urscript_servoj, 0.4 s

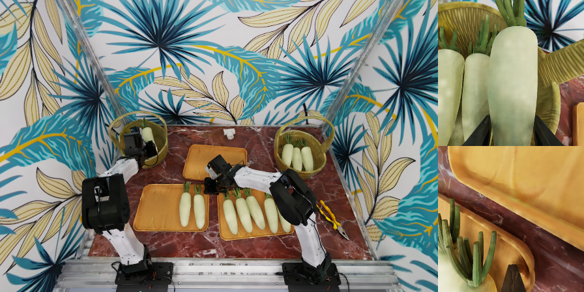R joints 44 124 85 -23 -21 37, 316 93 19, 4 57 -82, 23 -81 -54, 0. L joints 10 104 65 2 6 -13, 502 367 112, 79 2 -61, 21 -95 24, 44. Camera -100 37 889, 62 0 -79, 0 -100 1
servoj([0.7743, 2.1644, 1.4814, -0.4007, -0.3678, 0.6500]) # right
rq_move(255) # right
servoj([0.1661, 1.8137, 1.1300, 0.0314, 0.1124, -0.2269]) # left
rq_move(134) # left

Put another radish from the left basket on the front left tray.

servoj([0.7747, 2.1926, 1.4682, -0.4508, -0.3395, 0.6466]) # right
servoj([0.1604, 1.5061, 1.0423, -0.2797, 0.1004, -0.1108]) # left
rq_move(178) # left
